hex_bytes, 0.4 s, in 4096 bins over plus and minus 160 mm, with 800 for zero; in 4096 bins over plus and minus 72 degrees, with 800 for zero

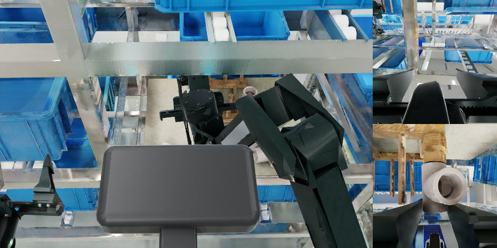R 19 729 563, -13 41 90, -99 0 -14, 34. L -259 541 285, 5 7 100, -100 2 5, 84. Camera 799, 0 83 55, 100 0 0

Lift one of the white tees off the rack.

53C8036BF7FF7F8803BBD800800800800800800000
